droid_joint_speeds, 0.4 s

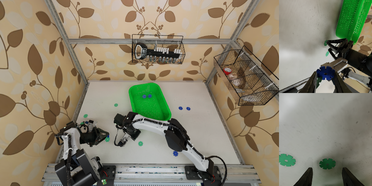R joints 64 138 119 -70 4 -78, 217 114 30, 7 -1 -100, 62 79 3, 50. L joints 35 66 38 -74 52 11, 176 269 126, 34 -71 -62, 33 -52 79, 31. Camera -114 63 882, 64 0 -77, 0 -100 0

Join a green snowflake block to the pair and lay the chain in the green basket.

[-0.06, 0.08, 0.05, -0.02, -0.08, -0.11, 0.47, 0.00, 0.00, 0.00, 0.00, 0.00, 0.00, 0.79]
